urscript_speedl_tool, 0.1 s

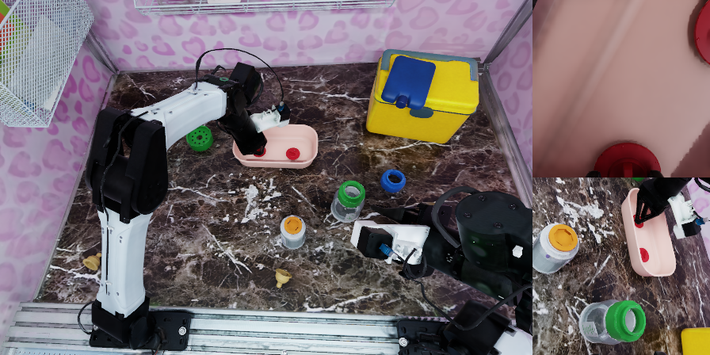R 136 475 165, -56 58 59, 23 -58 78, 27. L -80 679 442, 22 97 9, 42 -1 -91, 27. Camera 699, -7 88 46, 100 8 0

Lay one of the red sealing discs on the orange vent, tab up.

speedl(in_tool([0.000, 0.000, 0.000, 0.00, 0.00, 0.00]), a=5) # right
rq_move(181) # right
speedl(in_tool([-0.001, 0.001, 0.004, -0.01, -0.02, -0.01]), a=5) # left
rq_move(191) # left
